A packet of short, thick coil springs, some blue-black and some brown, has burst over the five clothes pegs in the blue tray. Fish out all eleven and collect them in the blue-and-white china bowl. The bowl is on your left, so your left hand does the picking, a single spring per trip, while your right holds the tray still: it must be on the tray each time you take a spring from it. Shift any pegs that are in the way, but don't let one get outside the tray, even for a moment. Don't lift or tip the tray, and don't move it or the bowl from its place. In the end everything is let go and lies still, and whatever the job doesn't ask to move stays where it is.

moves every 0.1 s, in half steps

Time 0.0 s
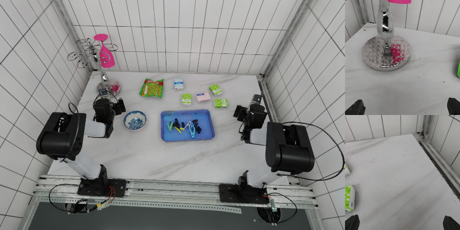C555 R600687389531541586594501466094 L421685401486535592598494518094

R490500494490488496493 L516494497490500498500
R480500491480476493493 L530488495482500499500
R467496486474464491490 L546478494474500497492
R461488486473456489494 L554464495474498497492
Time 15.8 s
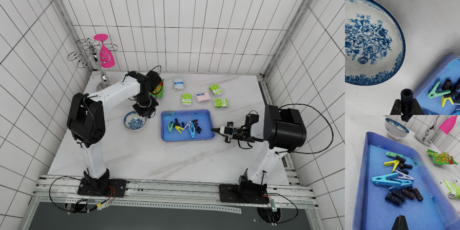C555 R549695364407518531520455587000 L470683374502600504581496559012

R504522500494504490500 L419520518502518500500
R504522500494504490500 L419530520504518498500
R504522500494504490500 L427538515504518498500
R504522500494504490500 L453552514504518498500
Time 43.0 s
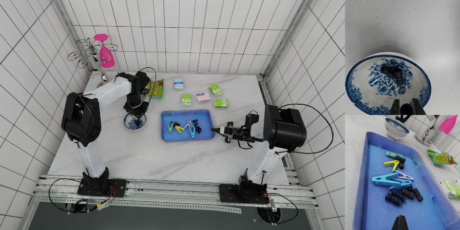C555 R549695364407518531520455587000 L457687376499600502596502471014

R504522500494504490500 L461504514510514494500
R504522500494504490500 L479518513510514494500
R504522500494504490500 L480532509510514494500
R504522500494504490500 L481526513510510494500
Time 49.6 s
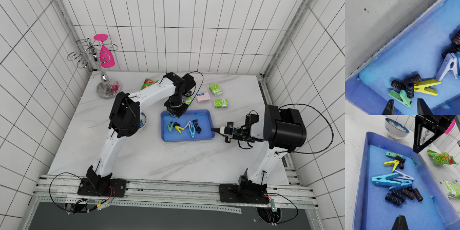C555 R549695364407518531520455587000 L506692380503600503581500441026

R504522500494504490500 L499534482490500510500
R504522500494504490500 L497534482490500510500
R504522500494504490500 L499534482492500510500
R504522500494504490500 L499534482492500508500
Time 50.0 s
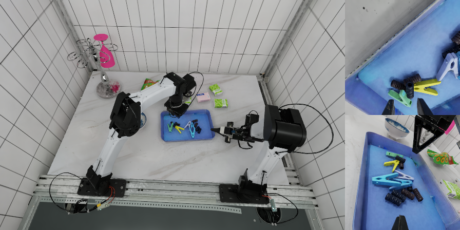C555 R549695364407518531521455587000 L506693380502600502581500441026

R504522500494504490500 L497530484492500508500
R504522500494504490500 L495522488494498506500
R504522500494504490500 L494512494
R504522500494504490500 L496504496
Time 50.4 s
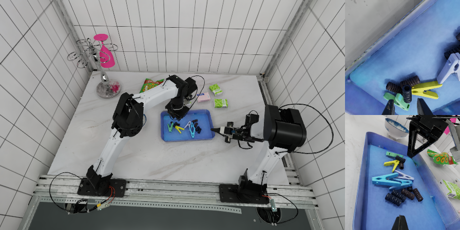C555 R549695364407518531521455587000 L506696378499600500581500442026

R504522500494504490500
R504522500494504490500
R504522500494504490500
R504522500494504490500 L498512498498502500500
R504522500494504490500 L500520496498504502500
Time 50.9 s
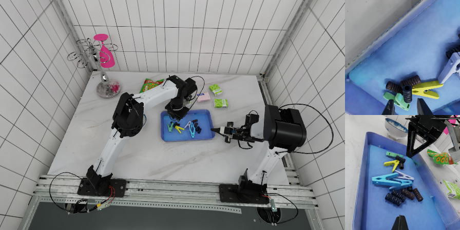C555 R549695364407518531520455587000 L505696377498600498581501442026

R504522500494504490500 L502518498
R504522500494504490500 L504518504
R504522500494504490500 L506522504
R504522500494504490500 L506524504
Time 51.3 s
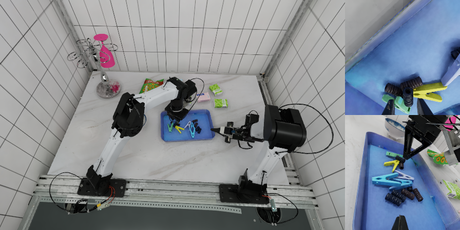C555 R549695364407518531520455587000 L505699377497600497581501442026

R504522500494504490500 L506518506
R504522500494504490500 L508518506
R504522500494504490500 L508518506
R504522500494504490500 L506520506
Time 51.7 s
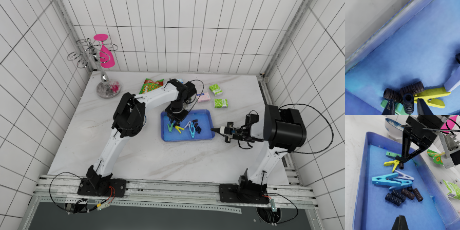C555 R549695364407518531520455587000 L505701377497600497581501442026

R504522500494504490500 L508514506
R504522500494504490500 L508510506
R504522500494504490500 L506508506
R504522500494504490500 L506506504
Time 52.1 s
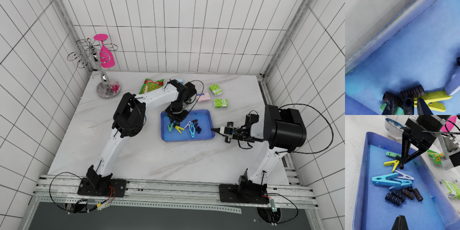C555 R549695364407518531521455587000 L505702377498600498581501442026

R504522500494504490500 L504506504
R504522500494504490500 L504506504
R504522500494504490500 L504506502
R504522500494504490500 L504504502
R504522500494504490500
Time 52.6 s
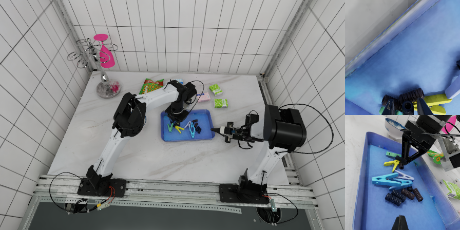C555 R549695364407518531521455587000 L506703377498600498581501441026

R504522500494504490500
R504522500494504490500
R504522500494504490500
R504522500494504490500
R504522500494504490500 L500498502500500500495
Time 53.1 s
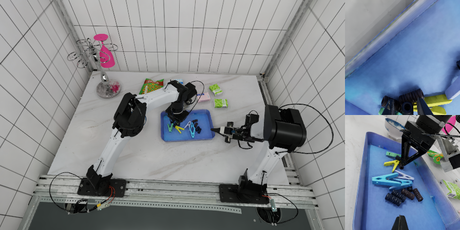C555 R549695364407518531520455587000 L506703377498600498580501441025

R504522500494504490500 L500498500500500500495
R504522500494504490500 L500498502500500500495
R504522500494504490500 L500498502500500498495
R504522500494504490500 L500498502500500500495
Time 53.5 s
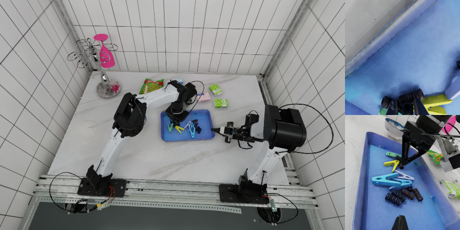C555 R549695364407518531521455587000 L506703377498600498580501440018

R504522500494504490500 L500498502500500500495
R504522500494504490500 L500498502500498500495
R504522500494504490500 L500496502500498498495
R504522500494504490500 L500496502500498498495
